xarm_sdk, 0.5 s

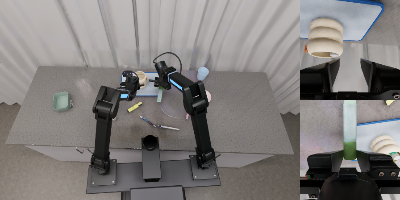R 487 -82 156, 34 4 -94, 15 98 10, 27. L 527 120 136, 76 9 -64, -11 99 2, 40. Camera -148 28 1116, 49 -3 -87, -6 -100 0
right.set_servo_cartesian([487.0, -81.8, 156.4, 173.9, 19.3, 169.1])
right.set_gripper_position(272)
left.set_servo_cartesian([526.6, 119.9, 136.5, 178.4, 50.2, -175.2])
left.set_gripper_position(401)

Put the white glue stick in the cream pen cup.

right.set_servo_cartesian([538.7, -27.8, 213.7, 176.8, 49.4, 179.5])
right.set_gripper_position(0)
left.set_servo_cartesian([470.5, 179.4, 118.0, 182.1, 19.4, -163.0])
left.set_gripper_position(494)
